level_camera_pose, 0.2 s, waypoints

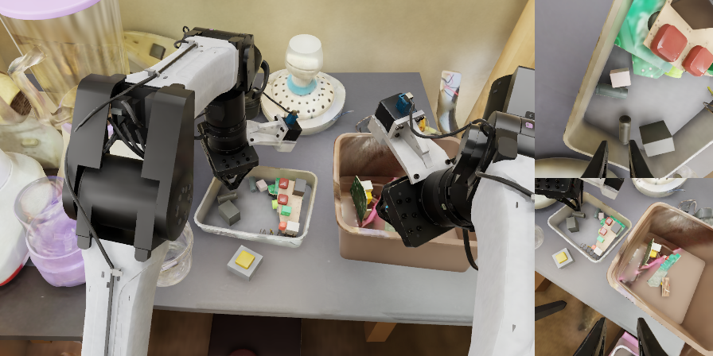R 151 473 332, -27 83 49, 88 1 47, 29. L -59 617 483, -1 100 -2, 36 -1 -93, 20. Camera 665, 0 78 62, 100 0 0
R538618333473583549588501547029 L485654371499600498536499407020

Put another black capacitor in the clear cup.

R538618333472583549588501548030 L485658370500600499537499407019
